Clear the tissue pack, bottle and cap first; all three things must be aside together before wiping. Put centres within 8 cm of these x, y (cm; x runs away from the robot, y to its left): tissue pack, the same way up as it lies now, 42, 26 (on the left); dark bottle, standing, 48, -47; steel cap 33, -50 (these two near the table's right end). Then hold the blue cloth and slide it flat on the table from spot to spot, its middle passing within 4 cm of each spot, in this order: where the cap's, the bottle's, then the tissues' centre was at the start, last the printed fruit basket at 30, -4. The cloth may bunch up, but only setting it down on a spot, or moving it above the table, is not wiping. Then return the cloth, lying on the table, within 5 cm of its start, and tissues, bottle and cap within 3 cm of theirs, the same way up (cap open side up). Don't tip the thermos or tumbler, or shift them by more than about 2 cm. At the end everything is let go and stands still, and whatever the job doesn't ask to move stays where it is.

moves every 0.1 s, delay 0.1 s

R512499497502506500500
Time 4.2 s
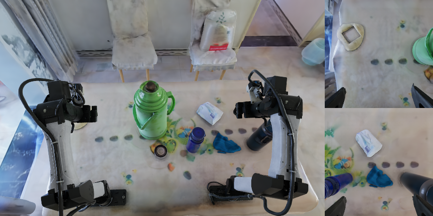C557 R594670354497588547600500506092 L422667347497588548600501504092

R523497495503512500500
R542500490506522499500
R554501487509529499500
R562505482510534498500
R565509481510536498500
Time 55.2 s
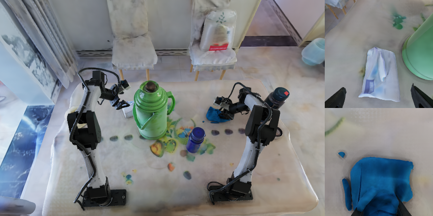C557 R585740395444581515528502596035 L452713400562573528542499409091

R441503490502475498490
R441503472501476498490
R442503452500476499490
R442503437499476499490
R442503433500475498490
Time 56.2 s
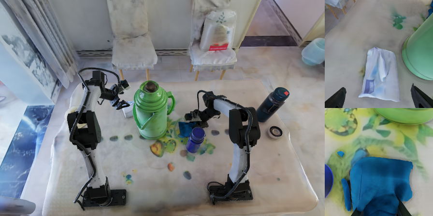C557 R543741369442580485474500597035 L452713400562573528542499409091

R497504487500496497490
R498504489500496497490
R498503489500497497490
R498503489500497497490
R498504490500497497490
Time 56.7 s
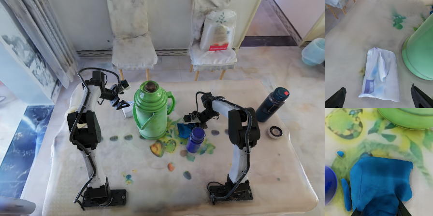C557 R543741368442580484474500596035 L452713400562573528542499409091

R499504492500497497490
R499503492500498497490
R499503492501498497490
R499503492500498497490
R499503492500498497490
R499503493500498497490
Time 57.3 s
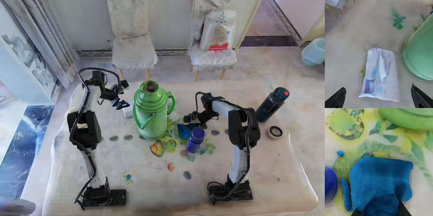C557 R543741368442580485473499596035 L452713400562573528542499409091

R499503493500498497490
R510502501500507497490
R521501509500515497490
R537501511499526497490
R551501513498535496490
R570501510497538495490
R579502504496537496490
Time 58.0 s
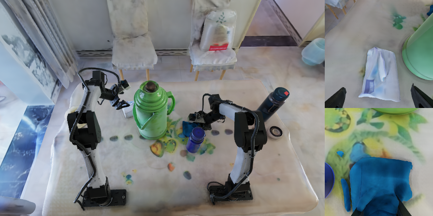C557 R555741370440580501501499600035 L452713400562573528542499409091

R579501491497532496490
R576501479498526496490
R563502464499519495490
R553502456500514495490
R539501457501508495490
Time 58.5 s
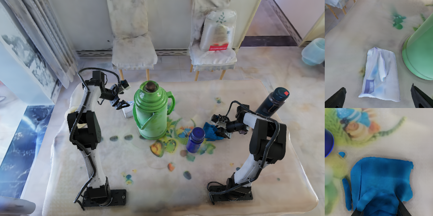C557 R582741360443580520536503593035 L452713400562573528542499409091

R531501464502505495490
R525499466501504495490
R523497465501504495490
R516497476501502496490
R510498489502500496490
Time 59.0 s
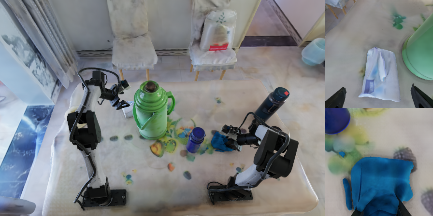C557 R591740345446581524544503590035 L452713400562573528542499409091

R505498497502499497490
R504498498502500497490
R503498498502501497490
R503497498
R503498500
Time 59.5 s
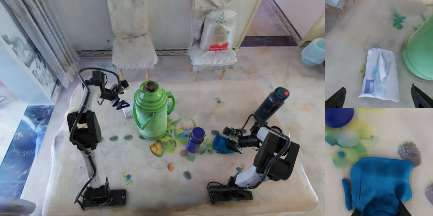C557 R591740344448582524543502590035 L452713400562573528542499409091

R503498502
R502498502
R501498502
R500499501
hold
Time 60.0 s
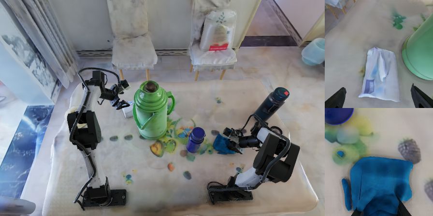C557 R592740344449583524543501590035 L452713400562573528542499409091

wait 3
R499499501500500501516
R499499501500500501516
R499499501500500501514
R498499502
R498499502
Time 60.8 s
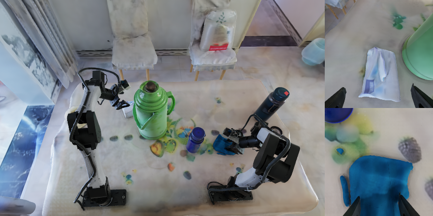C557 R593740344450583524543501590050 L452713400562573528542499409091

R498499501
R498499502
R499499502
R499484502 L505510501500503500500
R499470502 L510520502500505500500
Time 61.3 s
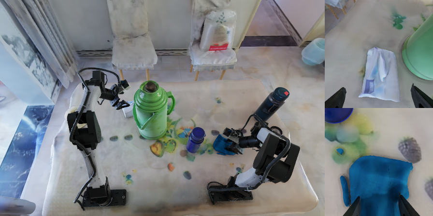C557 R592739342448583521543504590050 L452714400562573528542500409091

R501460506 L515534505500505500500
R504455511506500498500 L520545504499505500500
R504469510505500498500 L521548499497503500500
R503482509505500498500 L518548496495502499500
R502491506503500499500 L513540495494500499500
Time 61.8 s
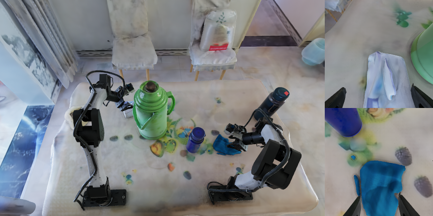C557 R592729343448583523543502590050 L458726404563572529537504407091

R501492504 L509533495494499500500
R501492504 L507525493494499500500
R501492505 L506523491494500500500
R501493505 L504523489494500500500
R501496503 L504522489494500501500
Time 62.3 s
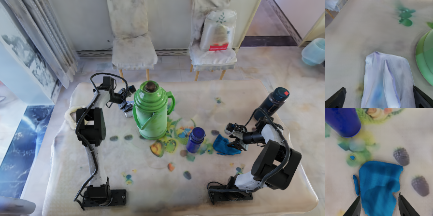C557 R593727344449583524544501590050 L460729406564571530538504408091

L503522489494500501500
L503521490494501501500
L502520490494501502500
L502519492495501502500
L501519492495501502500
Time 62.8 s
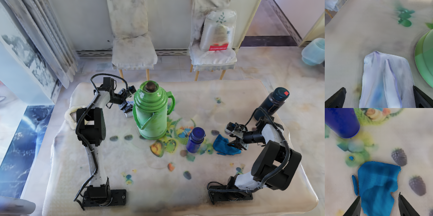C557 R593727344449582524544500590050 L460729405564571529539503408091

R510499503500506501540 L501506492495499502500
R520498506501512501540 L500493493495498502500
R536497511501522502520 L502490492495496502500
R545498514501528503500 L503487494498494503500
R552498517501533503500 L500488497501494503500
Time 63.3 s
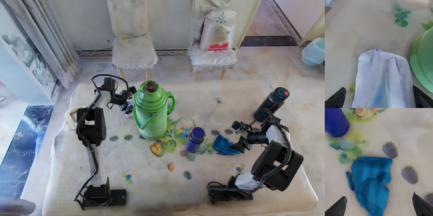C557 R605725347456581539563497577091 L462730402564573526541496409091

R554500517500535505500 L500488498502495503500
R555503516499536507500 L498492500502497503500
R555504515499537507500 L497494501503498502500
R555505514500538508500 L498494503504499501500
R555505514500539508500 L498498502504499500500
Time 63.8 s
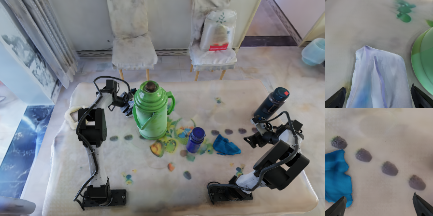C557 R627723354476578559589494544091 L462734402561575527543497410091

R556508513499539508500 L499499502503499500500
R557510512499540508500 L499500501
R559510511499541508500 L499496501
R560509509498542508500 L500495501
R556509508498540507500 L500494501
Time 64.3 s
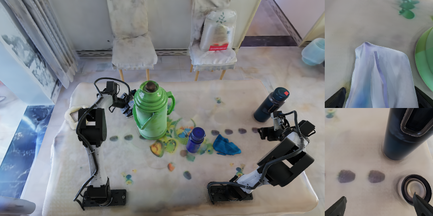C557 R651721361507572569600496494091 L462735402560575528544499410091

R554510507498537506500 L500494501
R543517503497530505500 L500494501
R534522500497523504500 L500494501
R521521497497515503500 L500494501
R514517496497510502500 L500494501
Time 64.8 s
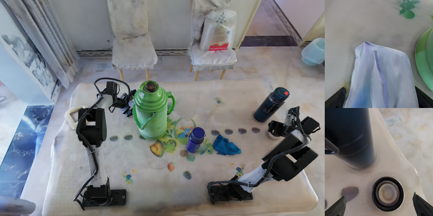C557 R663723363523572566594501467091 L462736402560575529544499410091

R510512496497506500500 L500494501
R508512496497505500500 L500494501
R507512496497504500500 L500494501
R507512497497503500500 L500494501
R505511496497503500500 L500494501
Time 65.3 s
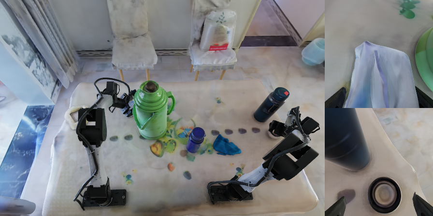C557 R665725363525573564593501463091 L462736402560574529544499410091

R504507497 L500494501
R502503498 L500494501
R501502498 L500494501
R500502499 L500494501
R499502499 L500495501
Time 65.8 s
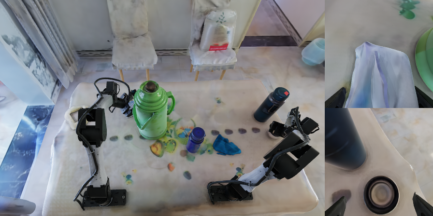C557 R666726362527573562592500461091 L462735402560574529544499410091

R499502500 L500497501
R498501500
hold
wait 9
L500500500500500500462
L500500500500500500462
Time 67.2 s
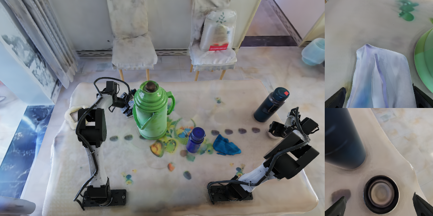C557 R666726362526574562592500461091 L462734402561574529544499410075

L500500500500500500479
L500500500500500500482
L500500500500500500482
L500500500500500500482
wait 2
R501512502 L494486497
R502524503 L488471494
R501536502 L476460488502495500490
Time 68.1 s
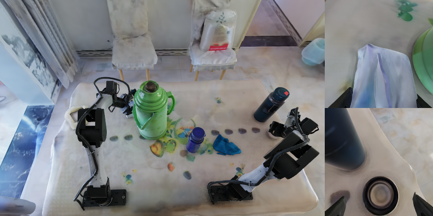C557 R667727363528572564592498461091 L461733399561575525544495410072

R499543500497500503500 L464452488506491500490
R500535500498500503500 L463459482505483500490
R501527500 L468475476501478500490
R500516500 L477493470497471499490
R499509500 L479502465495465499490
